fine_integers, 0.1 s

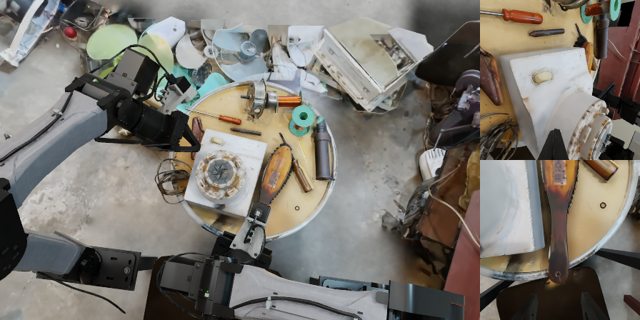R 83 -32 80, 42 -13 -90, -27 -96 2, 45. L 262 99 111, -8 -69 -72, -9 -72 69, 0. Camera 53 -21 822, 26 3 -97, 12 -99 0
8271,-3181,7995,29621,-3953,6836,4525,26225,9867,11140,23737,-1462,-485,0

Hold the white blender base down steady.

8897,-3315,8011,29516,-4058,7270,4656,25949,9649,11029,23622,-1465,-741,0
